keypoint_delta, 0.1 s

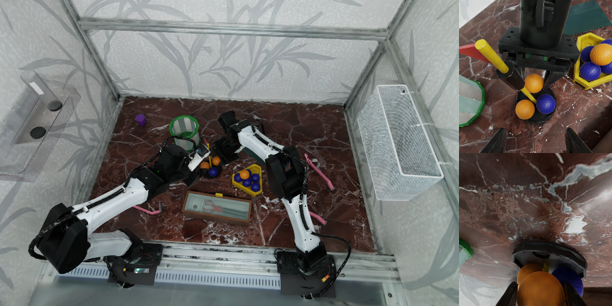R -50 924 516, -48 87 -7, 54 24 -81, 38. L -107 826 442, 51 64 57, 64 16 -75, 54. Camera 972, 0 86 51, 100 0 0

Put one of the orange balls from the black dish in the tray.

R538454501500499500490498507 L500492497489522477502508495
